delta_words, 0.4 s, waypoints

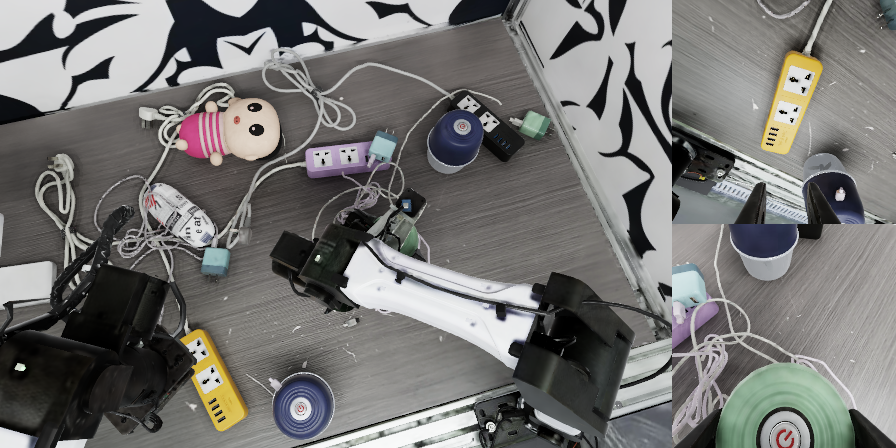R 95 669 195, 46 70 54, 77 -2 -63, 79. L -207 598 -12, 2 100 -3, 65 1 76, 28. Camera 772, 1 95 31, 100 -1 0

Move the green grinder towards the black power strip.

R left 2 up 2 ccw 1 tipleft 1 close 35 L right 2 cw 1 open 1
